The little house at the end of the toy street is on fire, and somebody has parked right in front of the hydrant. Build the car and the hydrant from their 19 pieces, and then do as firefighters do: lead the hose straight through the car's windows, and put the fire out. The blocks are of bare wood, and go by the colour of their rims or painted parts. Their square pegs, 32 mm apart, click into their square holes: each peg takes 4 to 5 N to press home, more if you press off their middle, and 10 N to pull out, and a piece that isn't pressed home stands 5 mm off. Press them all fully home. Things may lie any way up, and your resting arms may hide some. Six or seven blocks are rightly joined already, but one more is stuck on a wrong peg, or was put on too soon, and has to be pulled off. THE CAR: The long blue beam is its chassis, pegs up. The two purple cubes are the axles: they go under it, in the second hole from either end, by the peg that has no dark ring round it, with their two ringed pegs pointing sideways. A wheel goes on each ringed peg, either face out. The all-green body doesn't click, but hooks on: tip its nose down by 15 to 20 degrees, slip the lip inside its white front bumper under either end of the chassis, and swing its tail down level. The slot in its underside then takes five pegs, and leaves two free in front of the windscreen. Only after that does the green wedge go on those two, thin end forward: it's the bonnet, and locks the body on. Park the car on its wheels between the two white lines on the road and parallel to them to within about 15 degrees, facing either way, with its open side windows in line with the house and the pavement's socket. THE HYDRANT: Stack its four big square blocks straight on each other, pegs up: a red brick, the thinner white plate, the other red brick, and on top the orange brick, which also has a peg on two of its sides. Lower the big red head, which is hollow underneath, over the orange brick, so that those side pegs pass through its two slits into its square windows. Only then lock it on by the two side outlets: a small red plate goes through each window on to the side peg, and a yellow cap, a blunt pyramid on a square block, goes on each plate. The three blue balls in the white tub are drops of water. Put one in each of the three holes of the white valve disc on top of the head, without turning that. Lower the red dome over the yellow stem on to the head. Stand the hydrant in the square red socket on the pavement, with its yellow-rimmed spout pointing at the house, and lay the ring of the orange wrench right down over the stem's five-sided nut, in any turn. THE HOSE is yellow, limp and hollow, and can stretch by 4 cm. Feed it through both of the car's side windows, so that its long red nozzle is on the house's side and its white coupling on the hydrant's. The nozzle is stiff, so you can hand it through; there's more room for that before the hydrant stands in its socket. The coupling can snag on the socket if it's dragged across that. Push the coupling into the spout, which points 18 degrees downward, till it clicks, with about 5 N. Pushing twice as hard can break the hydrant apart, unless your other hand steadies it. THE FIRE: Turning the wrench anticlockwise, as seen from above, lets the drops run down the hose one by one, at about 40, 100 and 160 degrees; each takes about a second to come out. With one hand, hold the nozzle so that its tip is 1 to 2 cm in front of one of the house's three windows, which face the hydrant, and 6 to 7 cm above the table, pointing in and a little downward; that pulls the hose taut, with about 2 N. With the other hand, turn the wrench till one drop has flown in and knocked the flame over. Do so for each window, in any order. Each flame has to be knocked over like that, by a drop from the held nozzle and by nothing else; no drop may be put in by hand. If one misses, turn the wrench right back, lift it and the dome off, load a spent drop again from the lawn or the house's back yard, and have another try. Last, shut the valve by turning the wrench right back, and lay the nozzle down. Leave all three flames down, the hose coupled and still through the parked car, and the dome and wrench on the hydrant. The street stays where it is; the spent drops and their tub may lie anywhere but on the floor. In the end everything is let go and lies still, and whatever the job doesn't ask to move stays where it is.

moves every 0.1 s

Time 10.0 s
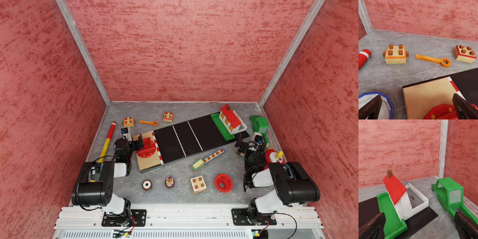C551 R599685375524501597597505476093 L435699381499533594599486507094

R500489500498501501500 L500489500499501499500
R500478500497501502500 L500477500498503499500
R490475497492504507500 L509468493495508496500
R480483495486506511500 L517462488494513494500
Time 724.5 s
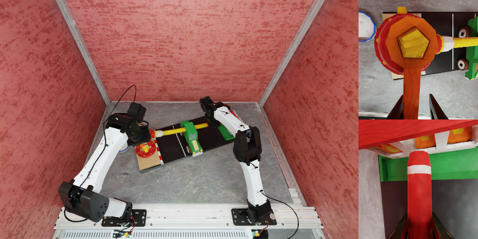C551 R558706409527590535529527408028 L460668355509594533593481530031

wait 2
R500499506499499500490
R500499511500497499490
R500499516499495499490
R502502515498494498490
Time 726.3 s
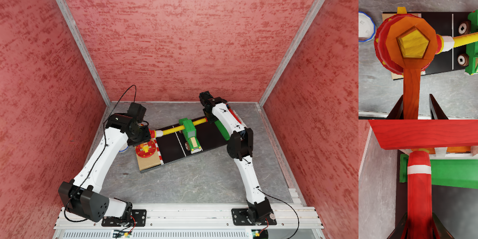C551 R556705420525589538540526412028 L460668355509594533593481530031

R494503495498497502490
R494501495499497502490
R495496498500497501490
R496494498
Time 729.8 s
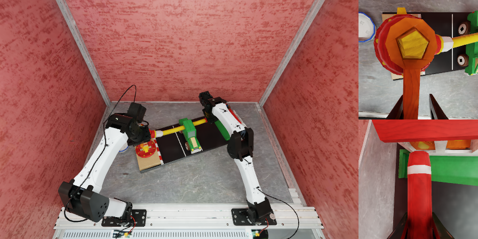C551 R554703419522590538542526413028 L460668355509594533593480530031

R499501500
R500512498
R501514498
R500511499
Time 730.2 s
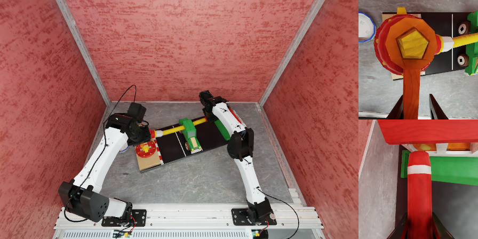C551 R554703419523590537542526413028 L460668355509594533593480530031

R500510499
R499506501
R499506501
R499504501
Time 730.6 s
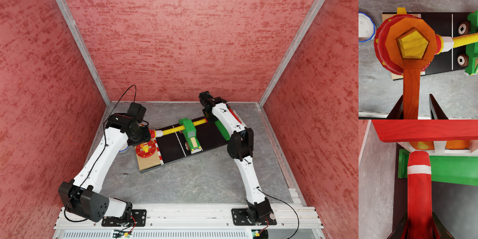C551 R554704419523590537542525413028 L460668355509594533593480530031

R499504501
R499504501
R499504501
R499504501
R499504501
R499504501
R499504501
R499503501
R499503501
R499503501
R499503501
R499503501
R499503501
R499503501
R499503501
R499503501
R500503501
R500503501
R500503501
R500503501
R500503501 L505500502499494497500
R500503501 L509500504499489495500
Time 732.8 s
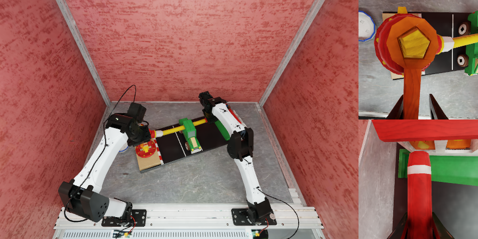C551 R554705419523590537542525413028 L460668355509594533593480532031

R500503501 L513501508498484493500
R500503501 L515500511498481491500
R500503501 L515497515499478490500
R500503500 L515493518500477489500
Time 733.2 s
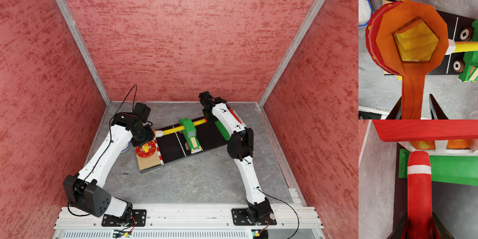C551 R554705419523590537542525413028 L463671356509595529586478546031

R500503500 L515491520501476489500
R500503500 L514491521501476490500
L513492521501476490500
L511491521502478491500
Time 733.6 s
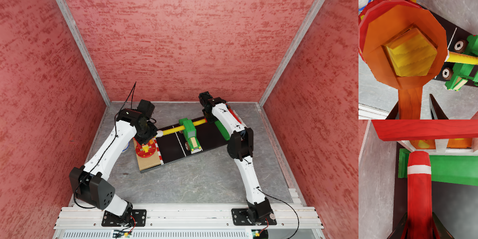C551 R554705419523590537542525413028 L467671360511595528569473567031

L508491518503482492500
L507491518503484493500
L507491518503486494500
L507491519504486494500
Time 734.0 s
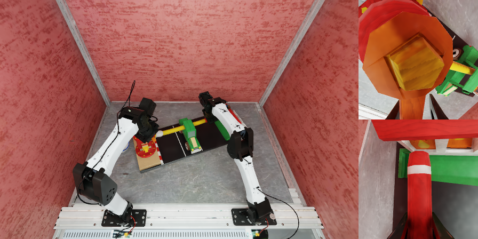C551 R554705419523590537542525413028 L468671363511595528556471577031

L506491519504487495500
L506491518504487495500
L505491517504490496500
L504491514504494497500
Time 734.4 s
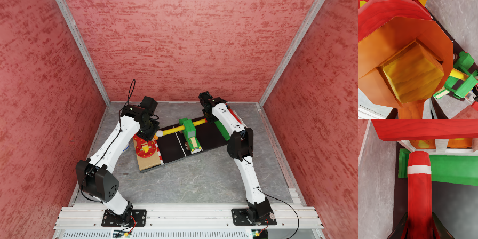C551 R554705419523590537542525413028 L469671365511595528548470583031

L503491512505497498500
L502491511505498499500
L502491511505498499500
L502491511505499499500
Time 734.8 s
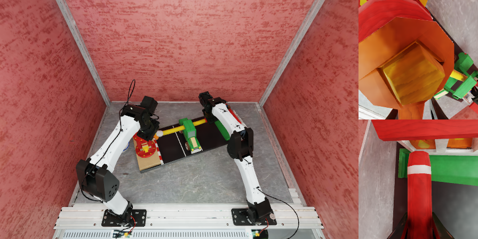C551 R554705419523590537542525413028 L469671365511595528546470584031

L502491511505499499500
L502491511505499499500
L502491511505499499500
L503491510505499499500
L503491510505499499500
L502491511505499499500
L502491511505499499500
L502491511505499499500
L502491510505499499500
L503491510505499499500
L502491511505499499500
L502491511505499499500
L502491511505499499500
L503491510505500499500
L503491510505500499500
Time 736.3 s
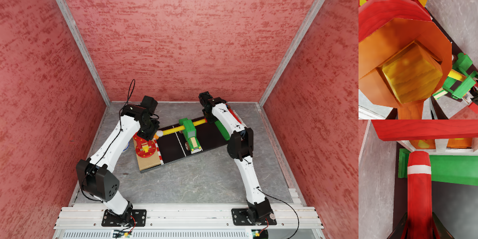C551 R554705419523590537542525413028 L469671366511595528545470584031

L502492509505500499500
L502492509504499499500
L502492509504499499500
L502492509504500499500
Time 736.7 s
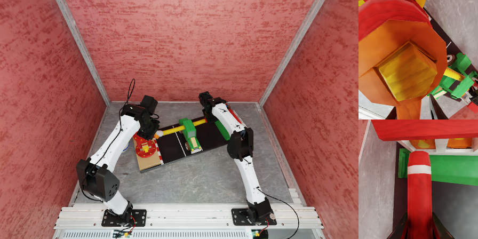C551 R554705419523590537542525413028 L469670366511595529545469584031

L501494508504500500500
L501494507504500500500
L501494507504500500500
L501494507504500500500
